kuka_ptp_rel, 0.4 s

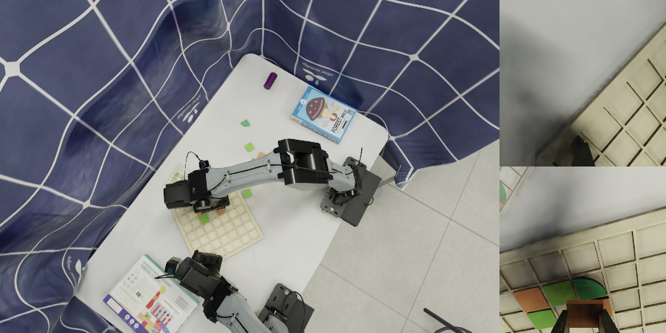R joints 39 126 98 -62 0 85, 323 35 43, 0 -1 -100, -71 -70 1, 24. L joints -3 74 23 -12 5 -25, 259 200 20, 45 -12 -88, 28 -92 26, 0. Camera 158 94 974, 14 -22 -97, -85 -53 0

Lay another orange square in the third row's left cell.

R: PTP_REL {A1 4.93, A2 4.61, A3 6.26, A4 -2.60, A5 -0.40, A6 -1.73}
R: GRIP(17.9)
